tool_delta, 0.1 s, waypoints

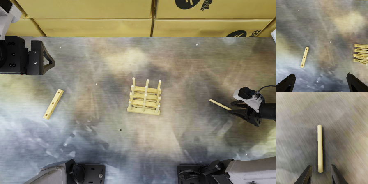R 388 545 165, -50 80 34, 53 -3 85, 34. L -261 277 200, 3 89 45, 100 -2 -1, 92. Camera 572, 0 92 40, 100 0 0

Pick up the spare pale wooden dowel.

R498495504495511508499 L500500500
